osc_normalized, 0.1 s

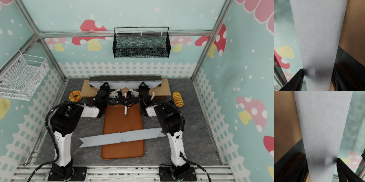R 547 -122 120, 99 3 -17, 17 1 99, 59. L 542 144 121, 99 3 -17, -17 0 -99, 59. Camera -119 -75 894, 63 0 -78, 0 -100 0

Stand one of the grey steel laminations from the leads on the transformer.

[0.001, -0.002, -0.004, -0.021, 0.000, -0.002, -0.87, 0.000, 0.003, 0.001, -0.007, 0.000, 0.001, -0.88]
